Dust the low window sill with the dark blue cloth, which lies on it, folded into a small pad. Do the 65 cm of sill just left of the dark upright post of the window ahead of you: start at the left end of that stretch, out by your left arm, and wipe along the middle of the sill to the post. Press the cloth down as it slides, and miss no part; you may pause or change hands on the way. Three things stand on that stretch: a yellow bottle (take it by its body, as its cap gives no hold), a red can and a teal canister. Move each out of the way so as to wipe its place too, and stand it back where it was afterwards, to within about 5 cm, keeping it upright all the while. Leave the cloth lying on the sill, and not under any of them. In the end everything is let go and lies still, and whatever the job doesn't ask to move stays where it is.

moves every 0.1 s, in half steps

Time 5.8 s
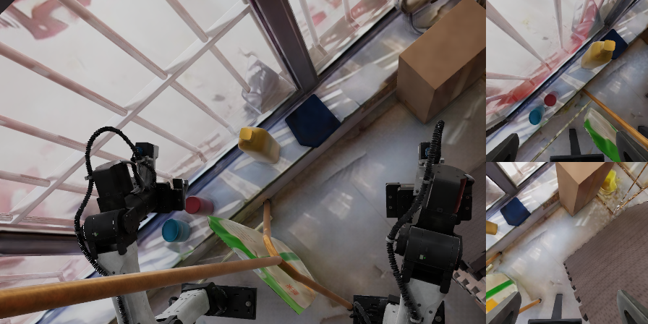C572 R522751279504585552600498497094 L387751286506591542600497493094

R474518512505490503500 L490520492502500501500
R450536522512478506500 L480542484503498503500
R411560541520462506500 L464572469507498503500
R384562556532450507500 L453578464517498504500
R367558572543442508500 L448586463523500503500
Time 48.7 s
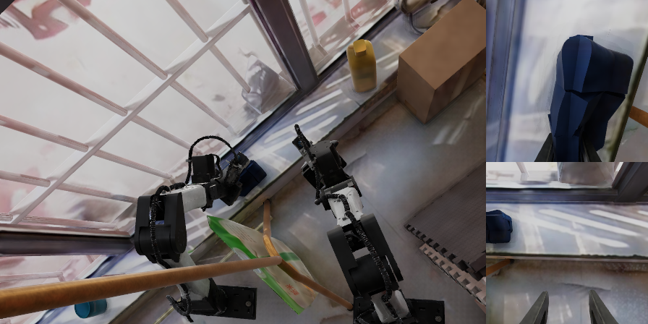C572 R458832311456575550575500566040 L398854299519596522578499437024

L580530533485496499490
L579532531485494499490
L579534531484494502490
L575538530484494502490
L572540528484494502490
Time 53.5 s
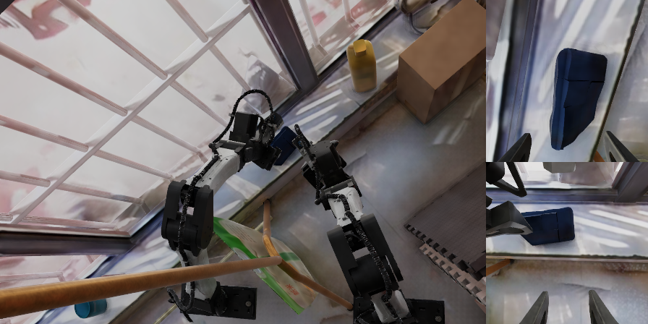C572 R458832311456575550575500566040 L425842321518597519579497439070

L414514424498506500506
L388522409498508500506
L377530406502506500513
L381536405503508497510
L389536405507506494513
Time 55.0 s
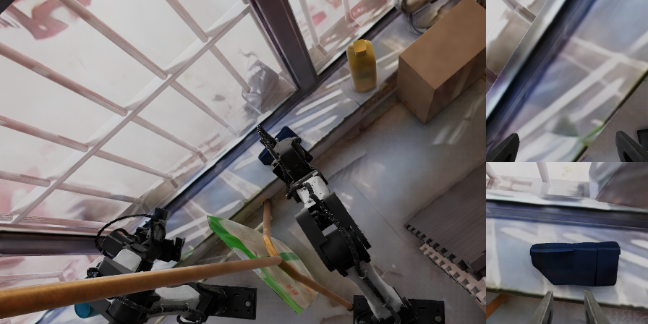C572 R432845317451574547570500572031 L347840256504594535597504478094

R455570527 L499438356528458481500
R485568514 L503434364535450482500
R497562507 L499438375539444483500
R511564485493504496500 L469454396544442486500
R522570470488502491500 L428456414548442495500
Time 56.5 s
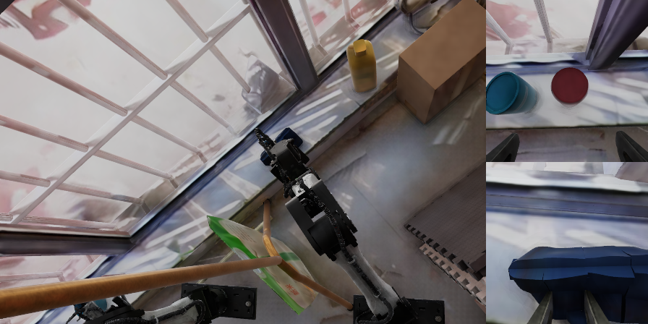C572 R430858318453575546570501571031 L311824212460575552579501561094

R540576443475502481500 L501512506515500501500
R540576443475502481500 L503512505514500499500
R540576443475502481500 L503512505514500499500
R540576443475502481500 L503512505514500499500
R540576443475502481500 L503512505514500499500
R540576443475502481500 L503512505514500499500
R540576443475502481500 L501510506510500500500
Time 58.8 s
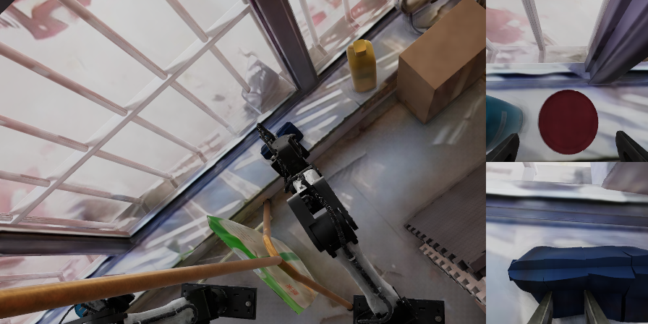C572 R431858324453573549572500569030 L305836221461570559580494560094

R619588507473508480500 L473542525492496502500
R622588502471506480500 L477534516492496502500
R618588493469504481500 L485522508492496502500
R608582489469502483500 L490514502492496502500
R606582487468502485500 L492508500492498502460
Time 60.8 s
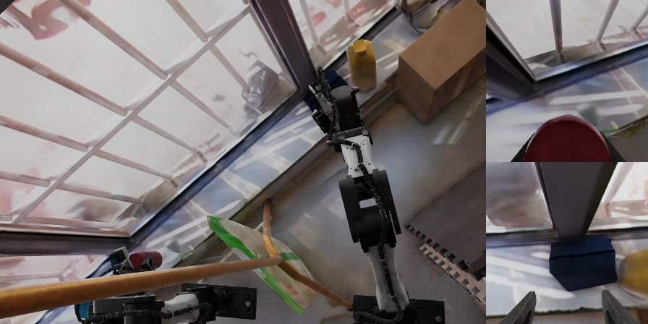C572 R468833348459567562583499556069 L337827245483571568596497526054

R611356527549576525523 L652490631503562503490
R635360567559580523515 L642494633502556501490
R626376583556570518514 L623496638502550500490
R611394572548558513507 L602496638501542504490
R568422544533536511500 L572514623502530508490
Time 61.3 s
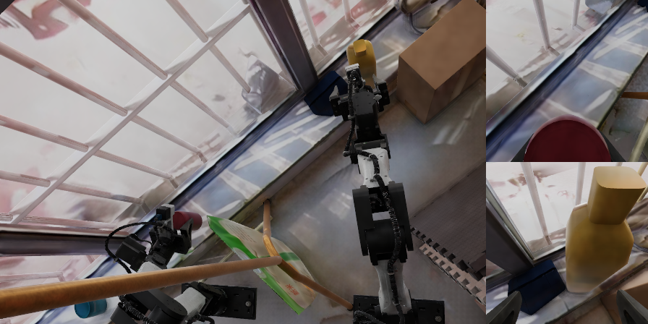C572 R490817358485545588598498518093 L368827273519570569597495478054

R533442525524520507500 L552534607502518508490
R514458515515512505500 L514550569502502508490
R509464510513508503500 L482548547508494515490
R506468507511506502500 L465532535512492518490
R506468507511504502500 L467522526513494520490
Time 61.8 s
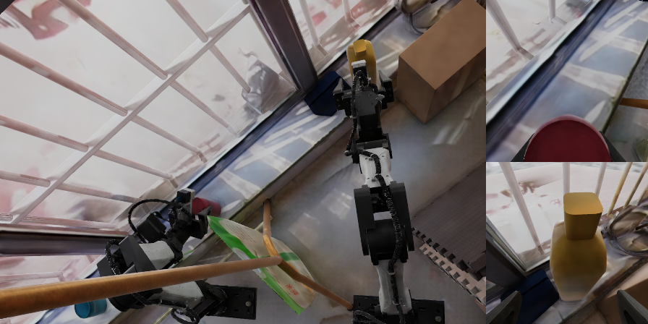C572 R492814360489541590599499512093 L375839281526572564595490472054

R504470507509504502500 L475512518510496516490
R503470505509504502500 L482516504501494514490
R503470505509502502500 L487516497496494511540
R504470507509502502500 L490516492494494510540
R503470505509502502500 L492514492494494510529
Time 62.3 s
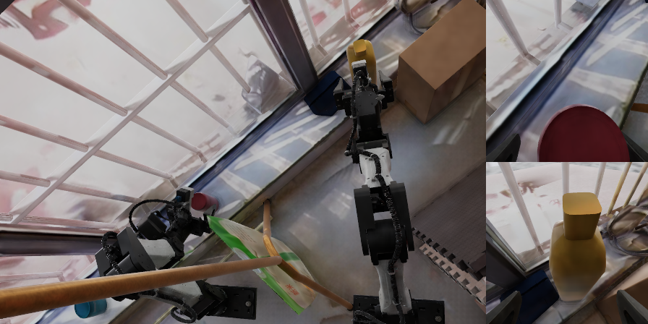C572 R492814360490541591599499512093 L374840283524570567596494472091

R501470506509502502500 L492508494496496509500
R501470506509502502500 L494508493496496507500
R501470506509502502500 L496508491496496507500
R501470506509502502500 L496508493496496507500
R501470506509502502500 L496508493496496507500
R501470506509502502500 L496508493496496507500
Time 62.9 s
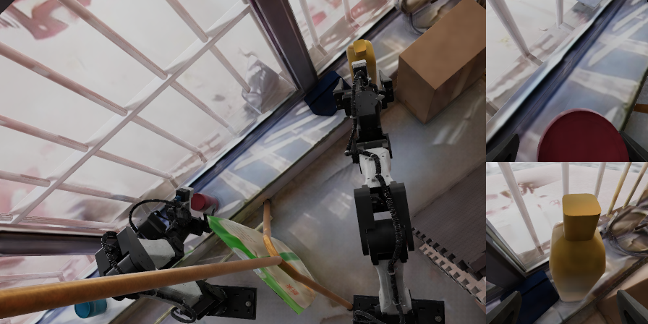C572 R492814360490541591599499512093 L373840284523570568596495473094

R503472505509502502500 L496508491494496508500
R503476503508502500500 L496508491494496508500
R502480501 L496508491494496508500
R502484501 L496508491495496505500
R502486500 L498508490495496505500
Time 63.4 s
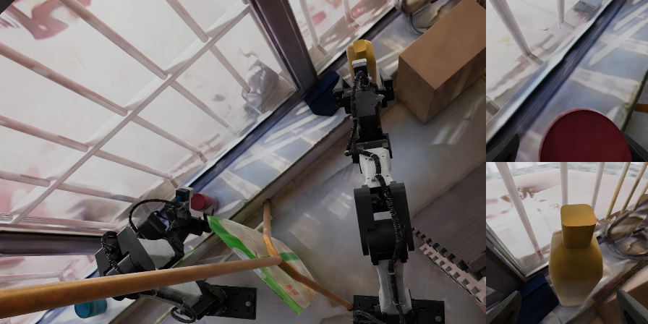C572 R493812361490538592599499511093 L373840283522570568596495473094

R500488498 L498508490495498505500
R500488498 L498508492495498505500
R501488498 L498508492495498505500
R501488498 L500508492495498505500
R501488498 L500508492495498505500
R501488498 L500508492495498505500
R501488498 L498508492495498505500
R500488498 L498508492495498505500
R500490498 L498508490495498505500
R501496498 L498508492495498505500
L498506492495498505500
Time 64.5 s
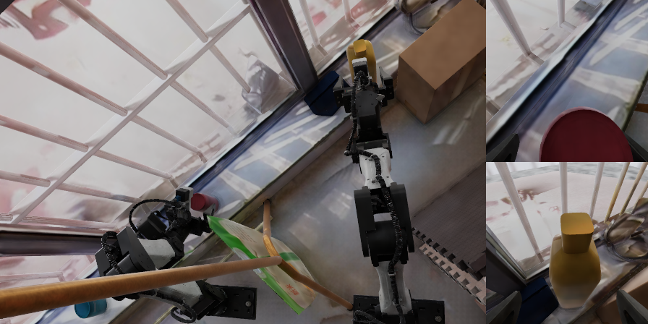C572 R493810361490537593599499511093 L373841283522570568596496473094

R500504498 L500506492495498505500
R499504496 L498506492495498505500
R500504498 L498506492495498505500
R501504498 L498506492497498505500
R501504498 L498506492497498505500
R501504498 L498506492497498505500
R499504496 L500506492497498505500
R499504496 L497480470497498505500
R500504498 L494454448
R501504498 L483422418497496505500
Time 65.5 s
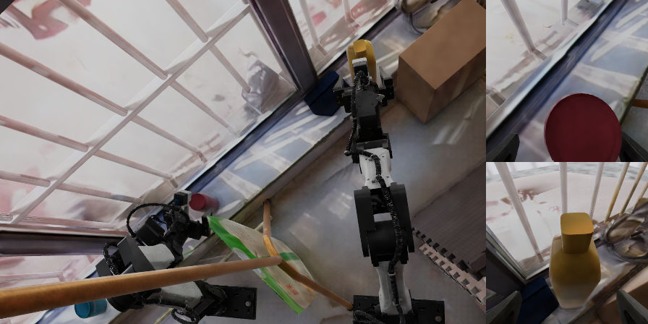C572 R493810361490537593599499511093 L370836280517571568597499477094

R501502498 L477408394
R500504498 L467440368490494492500
R499504496 L460474355484490483500
R499504496 L445490363486488483500
R501504498 L437490373492488485500
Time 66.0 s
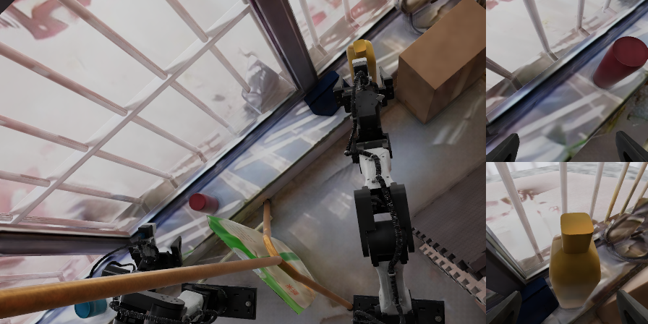C572 R493810361490537593599499511093 L350826254500574567600502498094

R501504498 L429490383495488489500
R500504498 L418490388498486492500
R499504496 L409490394499482494500
R499504496 L403492393499480494500
R500504498 L399496394496476493500
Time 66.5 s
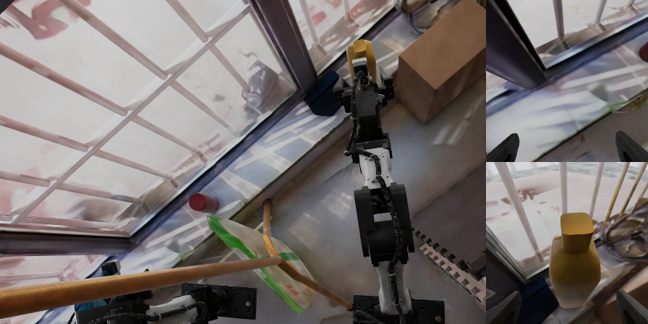C572 R493810361490537593599499511093 L326826230487576564598501519094

R501504498 L397500393496472491500
R501504498 L393504394495470489500
R499504496 L391506394495468487500
R499504496 L391508394496464484500
R499504496 L391510396498462482500
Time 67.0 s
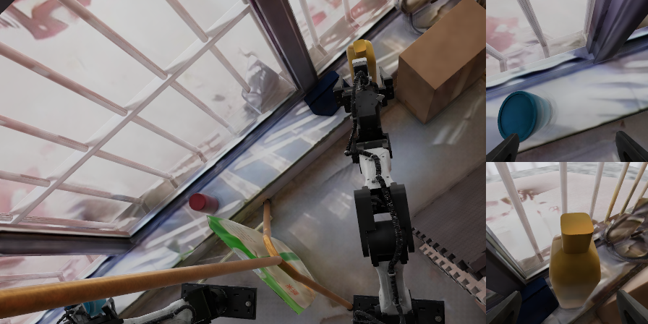C572 R493810361490537593599499511093 L300827209474578557593504536094

R501504498 L414510413500466482500
R501504498 L432510430500470482500
R499504496 L475506463502480481500
R499504496 L498504484502488483500
R500504498 L516504496504492483500
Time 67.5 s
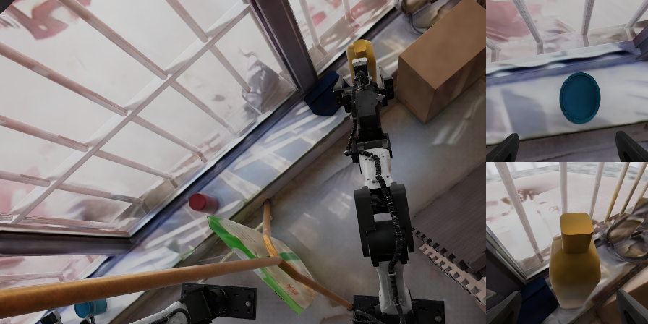C572 R493810361490537593599499511093 L285828196467579551586503551094

R501504498 L516504498503496485500
R501504498 L514504499501496487500
R500504498 L512502497502498489500
R499504496 L512502497502498489500
R499504496 L512502497502498489500
R501504498 L512502497502498489500
R501504498 L510502498502498489500
R500504498 L510502498502498491500
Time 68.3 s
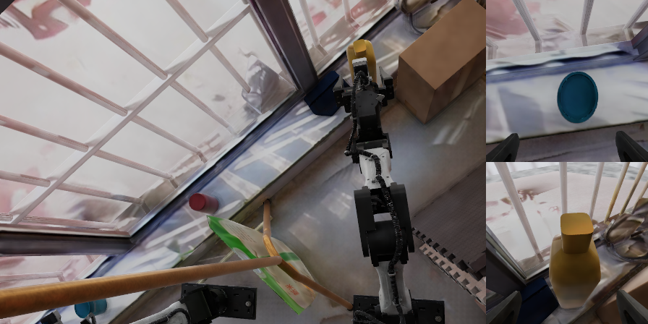C572 R493810361490537593599499511093 L285829196468580551586501552094

R499504496 L510502498502498491500
R499504496 L512502497502498491500
R501504498 L512502497502498489500
R501504498 L512502497502498491500
R500504498 L512502497502498491500
R499504496 L512502497502498491500
R499504496 L512502497502498491500
R501504498 L512502497502498491500
R501504498 L510502498500498492500
R501504498 L506502499501498494500
R499504496
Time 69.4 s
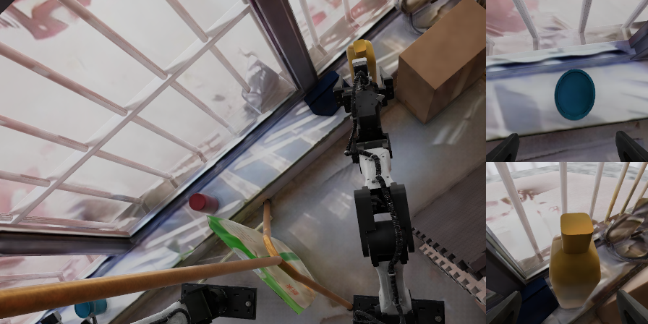C572 R493810361490537593599499511093 L286829196470580552585498552094

R499504496
R499504496
R501504498
R501520529 L490530519
R500534560 L481558539
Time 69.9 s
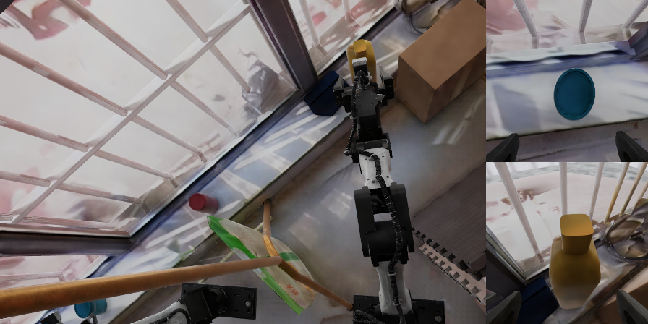C572 R493810361490536593599499511093 L286829196471580552585497553094

R498550589 L472582556
R500586597492500500500 L467594571
R503612567481500498500 L472578564
R506614542477500499500 L474558545497500505500
R506598515477498499460 L480528521496500507460
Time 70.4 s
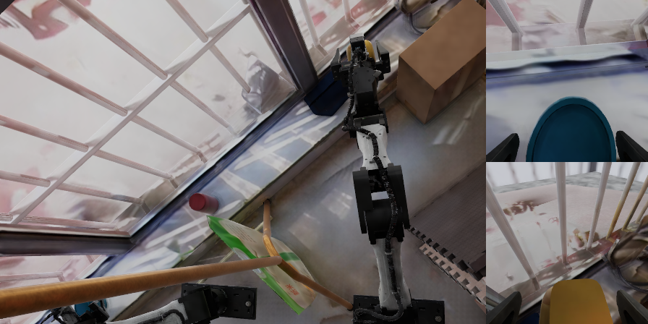C572 R492809379491529595599499510084 L282845206474581552584493553084

R505580505479498499460 L486514511496500507460
R504576499481498498467 L492506510497500507462
R501576496481498498484 L494506510497502507481
R499576496481498498486 L494506510497502507483
R499576496481496498486 L494506512497504507484
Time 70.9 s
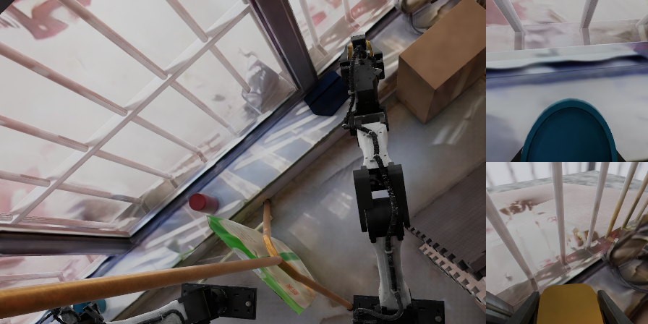C572 R492810380491529595600500509057 L282845206473581552584493554054

R499576496481496498486 L494506510497504507484
R498528509496496499490 L493484514498504511490
R496482519508496500490 L490460519499506515490
R496424526523496501490 L516428535501510514490
R495368532535496502490 L541394552501516514490
R492326529536496504490 L589394572501526514490
R491282523538496503490 L618404581500534518490
R481250496537488502490 L647434593502538516490
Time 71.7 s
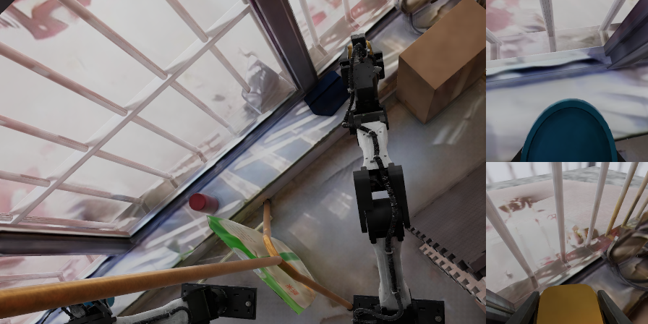C572 R492810379491532594600500509057 L295836212476581553587493549053

R467216473541480501490 L659460598503542514490
R444224429547462499490 L648468613504544516490
R424260388549446497490 L632468623505544521490
R409320359542432494490 L611468638506544525490
R396366354537424493490 L598472647506540525490
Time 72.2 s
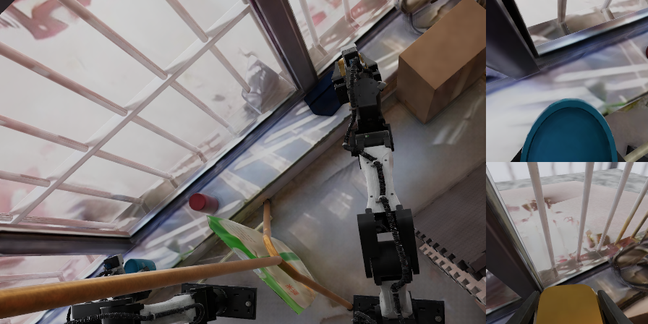C572 R486787358473532591596499529057 L332834237495582557597490522053

R371390364536418496490 L588476656507536523490
R352390370540412497490 L584478657509530521490
R323392394543410500490 L556506626510520518490
R307400405544410504490 L531532596512508516490
R299422432540414505490 L499544556512498516490
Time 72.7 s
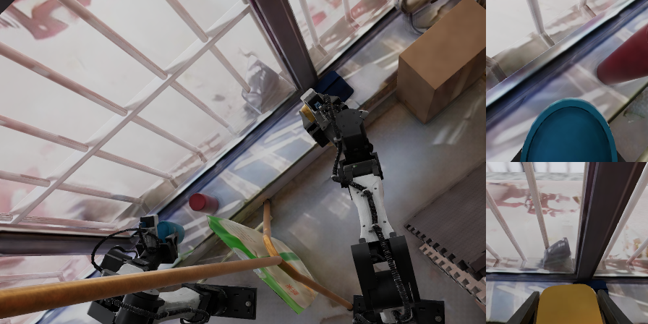C572 R459788333436534569573498569056 L351838261507582557600491500053

R299444449537418508490 L483546533510496516490
R302462468533424509490 L473528525513498520490
R302478487531426509490 L472516523513500522490
R322488493531434511490 L483506516510502518490
R338494491530438514490 L494506508505502513490
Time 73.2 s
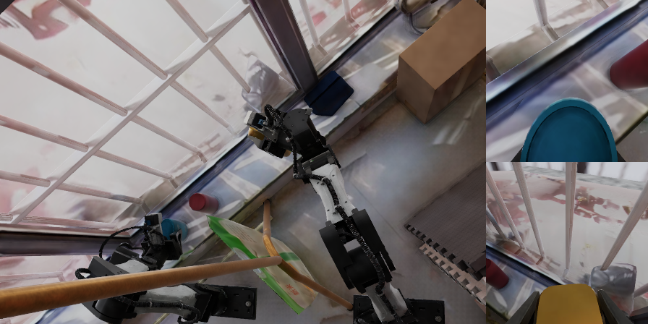C572 R423796325413532538539497592056 L350845263504581559600492503053

R392508496528456514490 L499506502501502512490
R433518505526468514490 L500506500500502510490
R465506508526478516490 L502506500500500508490
R475488518529484518490 L502506500498500509490
R476468520531486519490 L502506500498500509490
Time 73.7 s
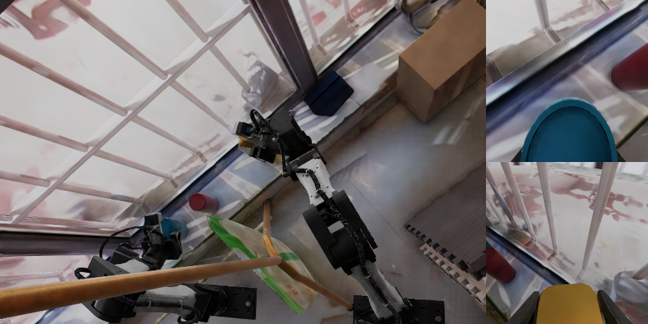C572 R414810322410535527529499596056 L349845263503580560600493504053

R477464518531486519490 L501506498498502509490
R486498509517488510490 L501506498498502509490
R492528502507492504490 L501506498498502509490
R499554494497494497490 L501506498498502509490
R506580488488496493490 L501506498498502509490
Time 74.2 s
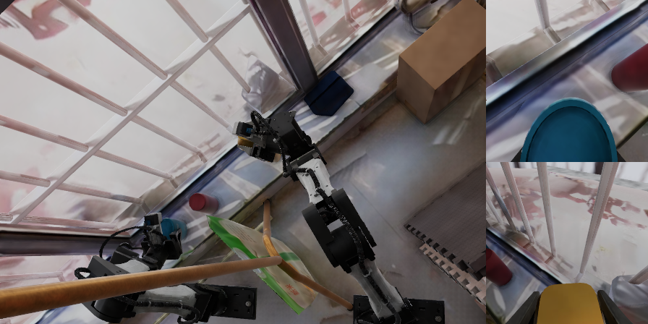C572 R414810323410532528528497596056 L349845263503580560600493504053

R509580488488496493539 L501506498498502509540
R513578487488496493539 L501506498498502509540
R513578487488496493525 L502504500498502509528
R513574487488496493500 L503498503502504508500
R511570487488496493500 L501494504501504506500
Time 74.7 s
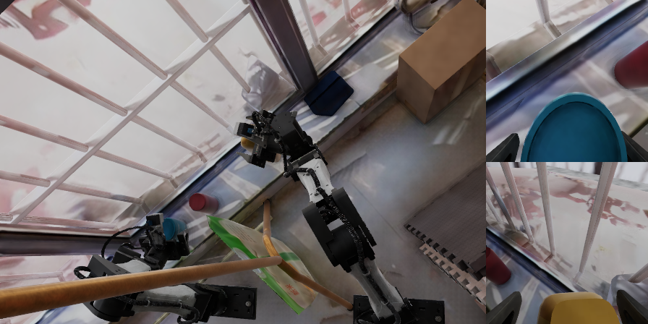C572 R414811323410532528528496596094 L349846262502582558600495504093

R509572486488494493500 L501494504503502505500
R508572484486494493500 L503494503
R509572486486496493500 L503494505
R509572486486496493500 L503494505
R509572486486496493500 L503494505
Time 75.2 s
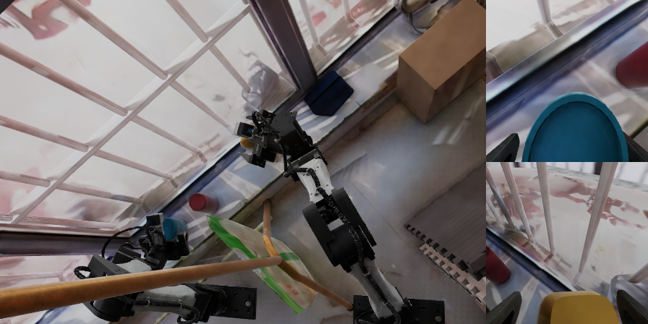C572 R414811323410532528528495596094 L349846262501582558600496504093

R509572486486496493500 L503494505
R509572486486496493500 L503494505
R509572486486496493500 L505494505
R509564486486496493500 L505494505
R505542486491496496500 L505494505
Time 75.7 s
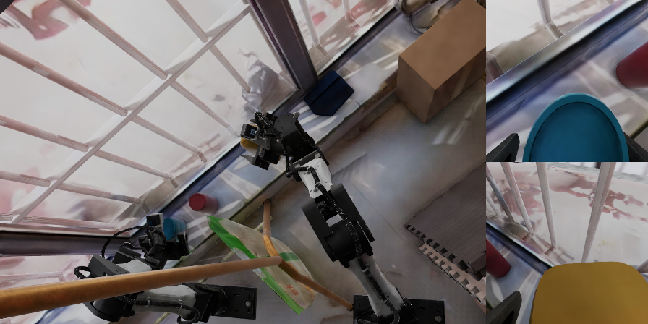C572 R415817323410535527528498596094 L349846262501581558600496504093

R502518489496496499500 L505494503
R500506490496496499500 L505494503
R498504490 L503494503
R498504492 L499494506
R498504492 L499494506
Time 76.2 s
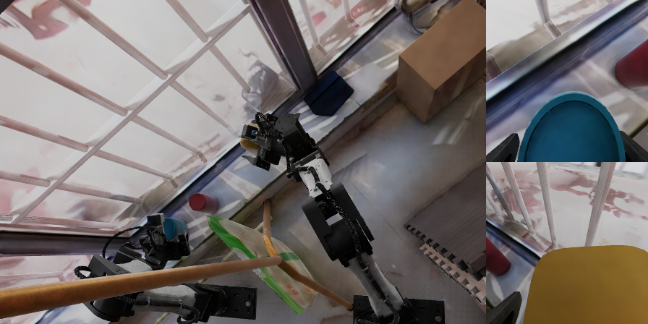C572 R415819323411536527528499596094 L350846262501581558600496504093

R498504492 L499494504
R498504492 L499494504
R498504492 L501494504
R498504492 L501494504
R501506494 L501494504
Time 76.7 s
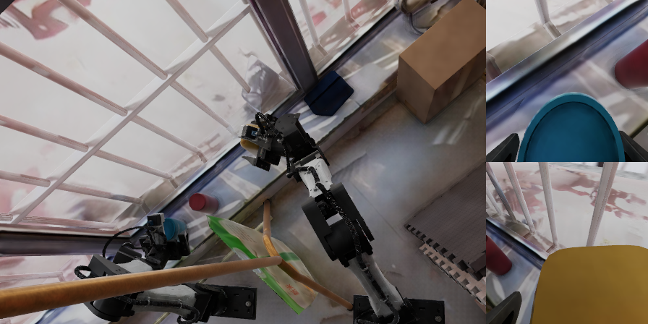C572 R415819322410536525527499596094 L350846262501581558600496504093

R499504496 L499494504
R499504496 L499494504
R499504496 L499494504
R534486494 L499472488
R566468491 L500448473
R604432471498498500500 L503412450
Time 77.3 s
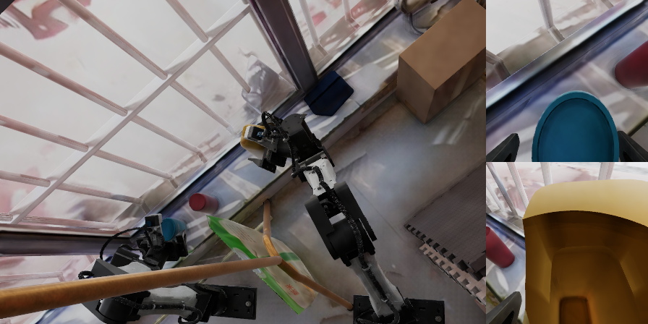C572 R422822320411539524527503596094 L348842261497581559600501504093

R621380457503496503500 L513392431
R595332422510488506500 L528380436499506488500
R565318392512482506500 L538372450500510484500
R540352382507480503500 L541386472502512481500
R526392383500482500500 L547406481501510479500
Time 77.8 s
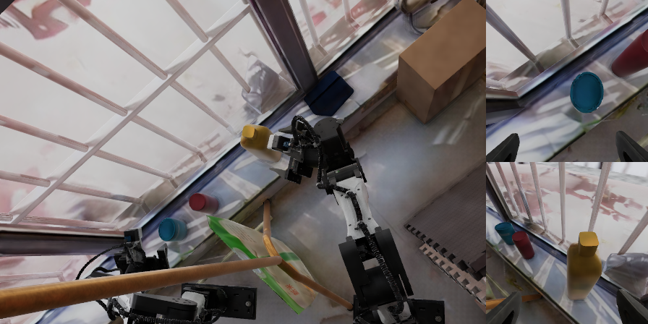C572 R440794307409535523524497597094 L345819251492581558600506505093

R516448420494488499500 L547446491503510477500
R508484447489492498500 L538468495504506481500
R503498470491496498500 L524480498505504486500
R501496479494496499500 L513480501504502493500
R500490484 L505478503506502499500
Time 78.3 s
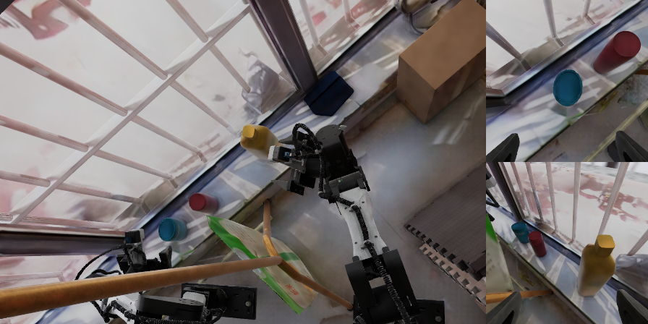C572 R441791301409536519520499598094 L350816249500582557600498503093

R501488485 L501478504506502499500
R501488485 L499478504506502501500
R501486487 L499478504506502501500
R501486487 L499478504506502501500
R501486487 L499478504506502501500
R501486487 L499478504506502501500
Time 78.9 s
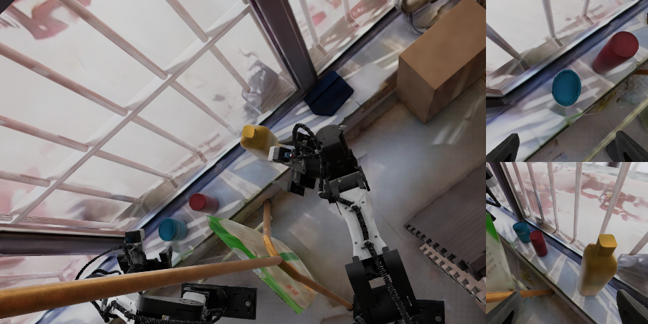C572 R441791300409537518520500598094 L350816249501582557600497503093

R502486489 L497478503506500501500
R502486489 L497484503
R502486489 L500492502
R502486489 L502496501
R501486487
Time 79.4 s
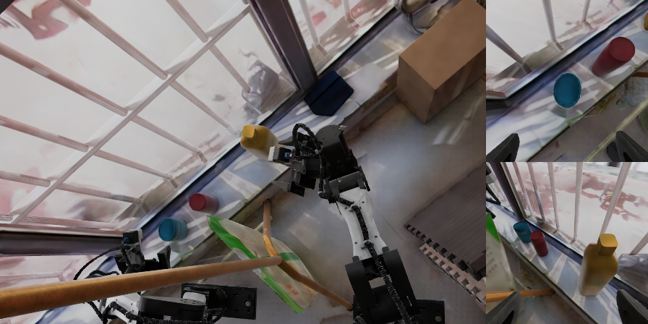C572 R441791300409537518520500598094 L350814250501581558600497502093

R500486490
R500484492
R501484494
R501484494
R501484494
R501484494
R501484494
R501484494
R501484494
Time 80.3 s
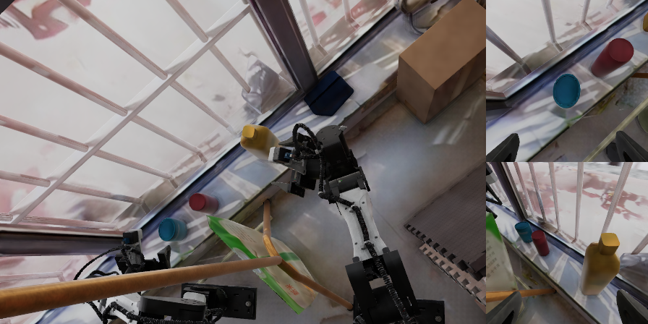C572 R441791299409537517519501598094 L350813250501581559600497502093

R501486496
R499494496
hold
hold
hold
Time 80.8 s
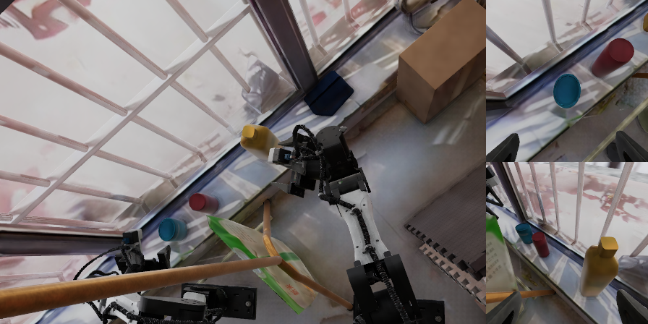C572 R441789299408536518519500598094 L350813250501581559600497502093

hold
hold
hold
hold
hold
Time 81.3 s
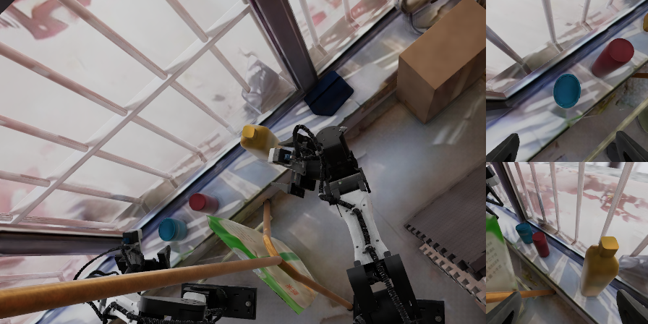C572 R441789299408536518519500598094 L350813250501581559600497502093

hold
hold
hold
hold
hold
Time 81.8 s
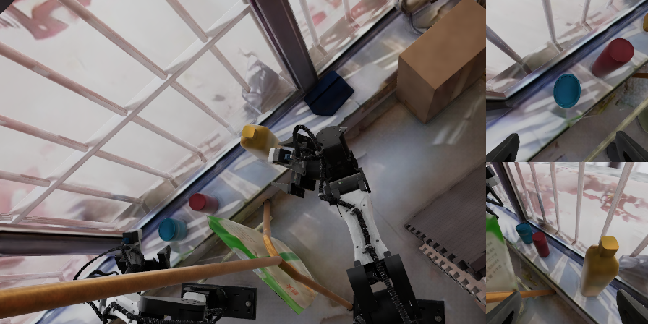C572 R441789299408536518519500598094 L350813250501581559600497502093

done
